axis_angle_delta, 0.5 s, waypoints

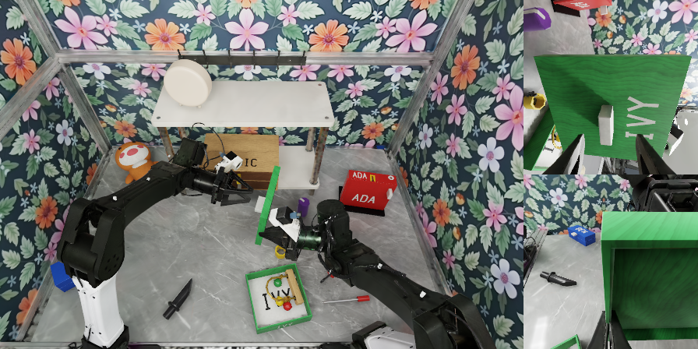R 251 -57 199, 25 94 -25, 97 -24 5, 3. L 355 -10 225, -20 -96 -21, -13 -19 97, 49. Camera -130 -44 883, 64 -1 -76, 0 -100 1

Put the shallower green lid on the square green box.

right position: 0.1 -0.1 -0.2; rotation: -0.42 0.76 -0.51 0.6; gripper: 0.0
left position: -1.9 -3.1 -1.4; rotation: -0.86 0.45 -0.23 6.4; gripper: 4.9
